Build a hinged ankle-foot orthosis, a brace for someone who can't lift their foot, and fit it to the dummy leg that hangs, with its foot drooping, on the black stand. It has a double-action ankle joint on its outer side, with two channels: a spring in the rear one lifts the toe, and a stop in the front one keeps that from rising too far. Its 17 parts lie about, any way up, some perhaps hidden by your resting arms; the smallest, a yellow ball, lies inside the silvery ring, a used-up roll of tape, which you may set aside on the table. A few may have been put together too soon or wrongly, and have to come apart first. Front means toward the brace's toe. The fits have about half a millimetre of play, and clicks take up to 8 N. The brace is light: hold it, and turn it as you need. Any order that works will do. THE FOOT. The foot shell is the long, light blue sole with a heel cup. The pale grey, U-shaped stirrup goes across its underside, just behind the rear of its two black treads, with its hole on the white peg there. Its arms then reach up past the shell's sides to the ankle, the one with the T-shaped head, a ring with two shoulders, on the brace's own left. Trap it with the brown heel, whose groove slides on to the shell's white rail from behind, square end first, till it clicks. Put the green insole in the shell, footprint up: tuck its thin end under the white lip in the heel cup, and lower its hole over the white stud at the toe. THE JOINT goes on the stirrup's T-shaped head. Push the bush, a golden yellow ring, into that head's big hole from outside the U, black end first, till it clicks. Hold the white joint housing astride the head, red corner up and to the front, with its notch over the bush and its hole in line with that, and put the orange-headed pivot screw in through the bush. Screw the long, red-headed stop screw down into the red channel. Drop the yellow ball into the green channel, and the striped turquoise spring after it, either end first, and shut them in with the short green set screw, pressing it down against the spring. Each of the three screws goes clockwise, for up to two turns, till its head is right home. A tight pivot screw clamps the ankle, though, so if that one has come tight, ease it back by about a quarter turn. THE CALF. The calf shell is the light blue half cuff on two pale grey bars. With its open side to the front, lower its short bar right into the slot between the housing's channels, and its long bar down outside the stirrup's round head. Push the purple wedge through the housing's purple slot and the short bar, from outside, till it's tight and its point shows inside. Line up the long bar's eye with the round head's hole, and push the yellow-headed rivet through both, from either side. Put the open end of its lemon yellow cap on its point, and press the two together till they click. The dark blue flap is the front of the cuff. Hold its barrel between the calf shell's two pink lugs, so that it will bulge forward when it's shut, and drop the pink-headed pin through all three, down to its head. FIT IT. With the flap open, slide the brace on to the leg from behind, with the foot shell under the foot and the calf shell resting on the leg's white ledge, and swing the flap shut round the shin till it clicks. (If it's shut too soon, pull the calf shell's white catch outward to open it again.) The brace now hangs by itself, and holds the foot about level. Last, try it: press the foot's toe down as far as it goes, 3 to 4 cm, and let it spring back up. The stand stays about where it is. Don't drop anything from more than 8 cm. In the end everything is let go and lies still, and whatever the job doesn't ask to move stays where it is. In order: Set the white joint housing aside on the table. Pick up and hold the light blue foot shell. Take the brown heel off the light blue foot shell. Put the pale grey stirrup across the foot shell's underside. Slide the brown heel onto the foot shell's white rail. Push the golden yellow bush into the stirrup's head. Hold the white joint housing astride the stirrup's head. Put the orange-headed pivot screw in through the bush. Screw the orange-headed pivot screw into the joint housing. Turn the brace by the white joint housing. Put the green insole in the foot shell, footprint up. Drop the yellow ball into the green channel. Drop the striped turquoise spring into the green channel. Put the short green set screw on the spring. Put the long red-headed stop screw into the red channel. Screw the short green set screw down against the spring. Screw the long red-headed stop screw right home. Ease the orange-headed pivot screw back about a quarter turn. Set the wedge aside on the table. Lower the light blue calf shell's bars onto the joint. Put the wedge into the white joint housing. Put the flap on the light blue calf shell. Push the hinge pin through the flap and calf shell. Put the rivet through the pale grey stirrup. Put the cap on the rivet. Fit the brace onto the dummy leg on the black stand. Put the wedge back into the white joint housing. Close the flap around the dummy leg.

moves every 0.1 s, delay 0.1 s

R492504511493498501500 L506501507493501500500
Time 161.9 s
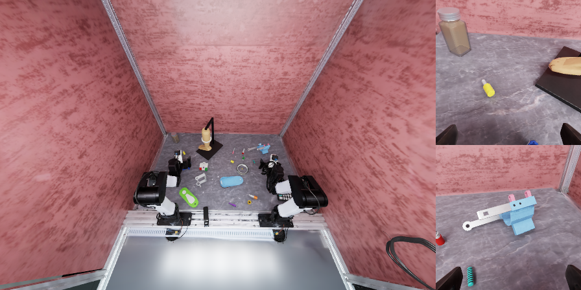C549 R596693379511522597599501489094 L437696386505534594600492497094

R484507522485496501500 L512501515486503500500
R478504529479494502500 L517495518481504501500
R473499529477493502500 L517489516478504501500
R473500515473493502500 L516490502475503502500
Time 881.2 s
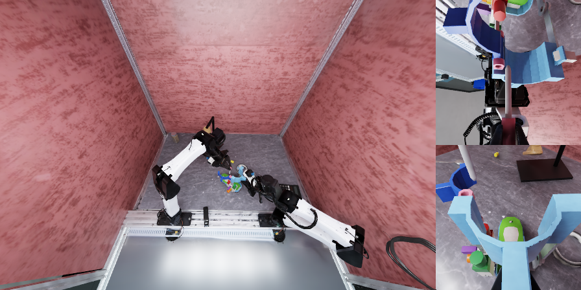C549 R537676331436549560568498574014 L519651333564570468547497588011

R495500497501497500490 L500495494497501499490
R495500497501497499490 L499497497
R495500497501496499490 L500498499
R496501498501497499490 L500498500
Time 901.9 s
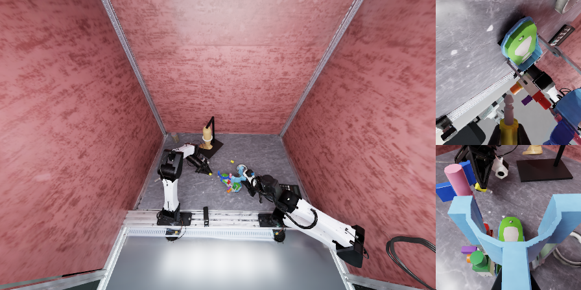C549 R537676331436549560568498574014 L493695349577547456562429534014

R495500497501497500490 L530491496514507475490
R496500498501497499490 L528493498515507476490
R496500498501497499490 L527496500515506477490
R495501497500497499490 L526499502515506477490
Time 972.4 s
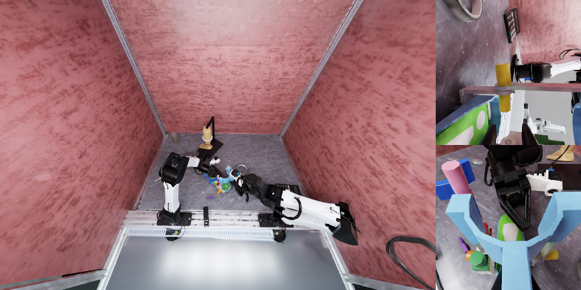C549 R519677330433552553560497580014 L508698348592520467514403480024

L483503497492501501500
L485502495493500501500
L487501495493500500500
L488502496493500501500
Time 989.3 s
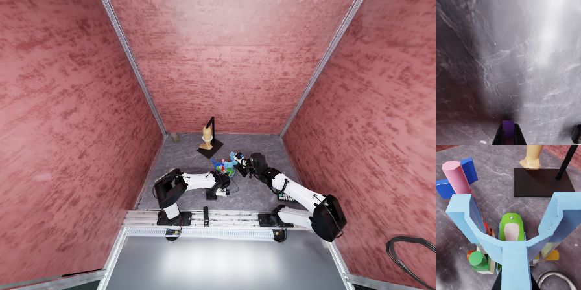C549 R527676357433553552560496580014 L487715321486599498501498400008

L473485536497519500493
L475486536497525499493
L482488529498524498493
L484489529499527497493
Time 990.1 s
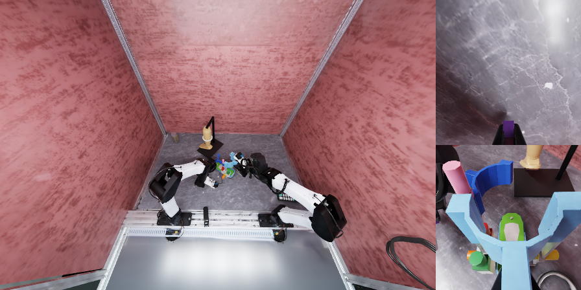C549 R527676357433553552560496580014 L470714339485599497465492407008

L495491526505525496493
L495492524505524496493
L493492524505522496493
L495492520505517497493
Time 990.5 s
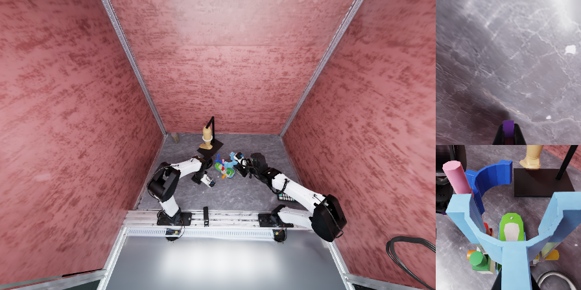C549 R527676357433553552560496580014 L467714345487599501447494415008

L497492517505515497493
L498492515504514498493
L496492514504512498493
L496492514504512498493
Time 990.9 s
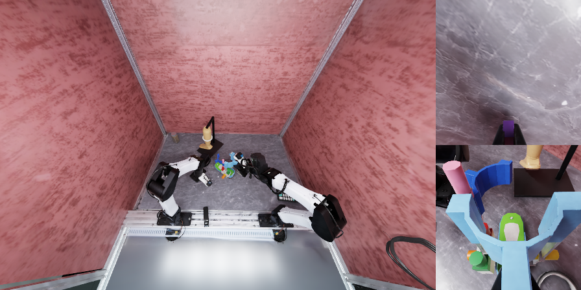C549 R527676357433553552560496580014 L466714349489599504438496422008

L497493513504511498493
L496493513504511498493
L497493512504510498493
L498493509503508498493
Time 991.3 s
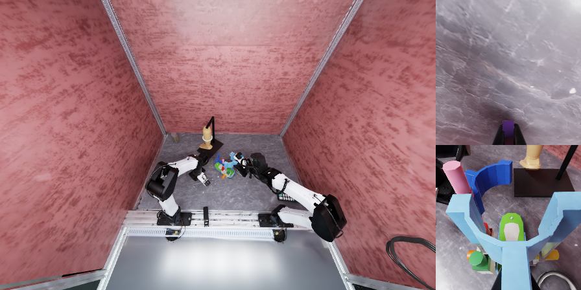C549 R527676357433553552560496580014 L464714351489599506431497427008

L500492507503505498493
L502492506503504498493
L502492505503503498493
L502492505503502498493
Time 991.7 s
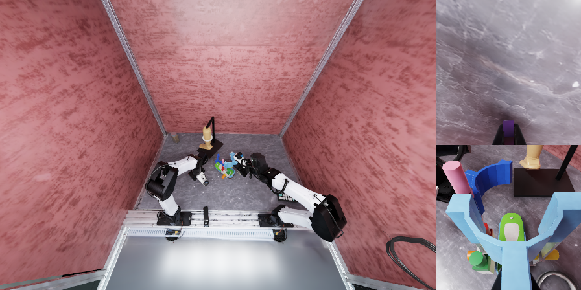C549 R527676357433553552560496580014 L464714352490599507429497430008

L501492505502502498493
L501493504
L501495503
L502497502
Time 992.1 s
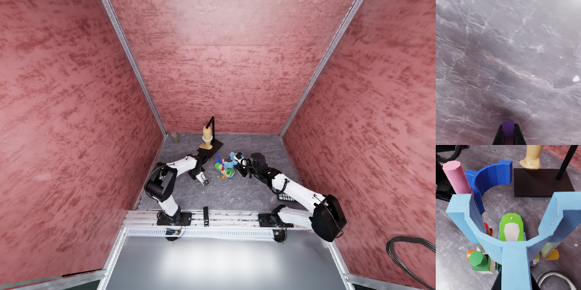C549 R527676357433553552560496580014 L463713352491599508428499431008

L503498502
L503498502
L502498502
L502498501
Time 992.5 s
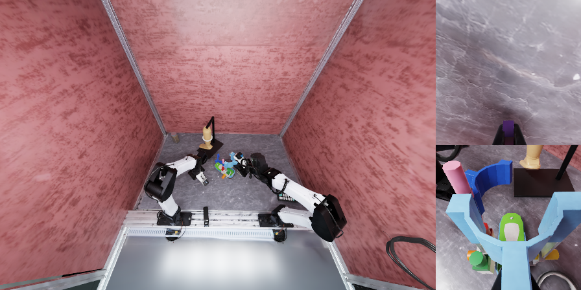C549 R527676357433553552560496580014 L464713353491599509428500431008

hold
hold
hold
hold
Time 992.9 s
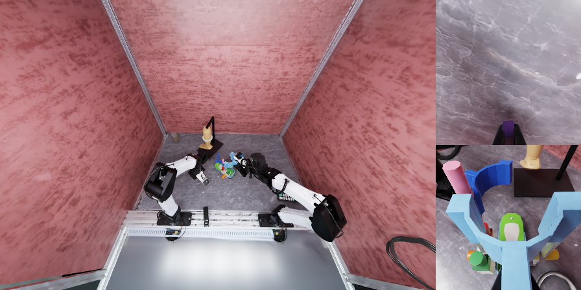C549 R527676357433553552560496580014 L464712353492599509428500431008

hold
L500505500
L500508500
L500511500
L500514500
L499515499
L499518497
L498521496
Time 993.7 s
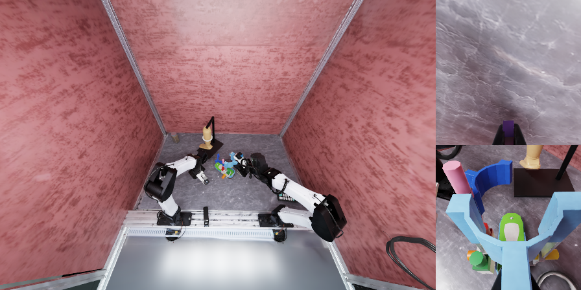C549 R527676357433553552560496580014 L465713354493599511428502431008

L498521495
L498518495
L498514496
L498513496
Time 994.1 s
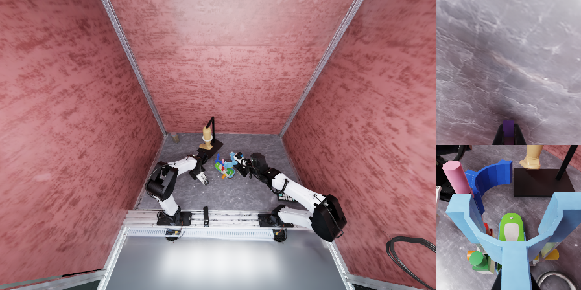C549 R527676357433553552560496580014 L465715354493599511428502431008

L498513495
L498511495
L499506497
hold
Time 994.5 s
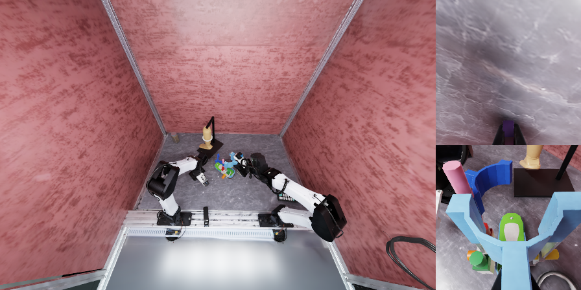C549 R527676357433553552560496580014 L464718353492599509428500431008

hold
hold
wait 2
L499500499500500500518
L499500499500500500518
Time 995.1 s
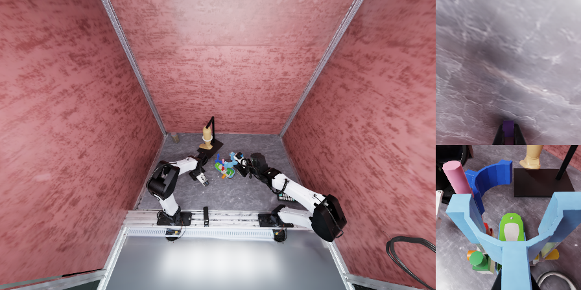C549 R527676357433553552560496580014 L464718353492599509428500431010

L500500499500500500514
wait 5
L502485499501499500500
L504471496
L502463494504491501500
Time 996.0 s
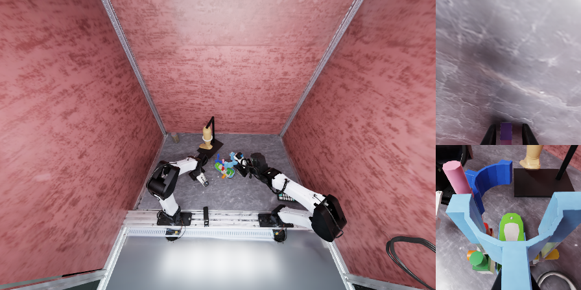C549 R527676357433553552560496580014 L464717352491599507428499430024

L502458494507484501500
L496465491508477502500
L491472490506473503500
L487478490505471504500
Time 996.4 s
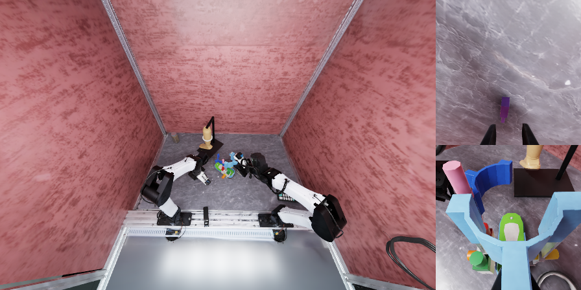C549 R527676357433553552560496580014 L465707350491599512441504419024

L486481491505471504500
L485482492506471504500
L485482492506471504500
L485484492506471505500
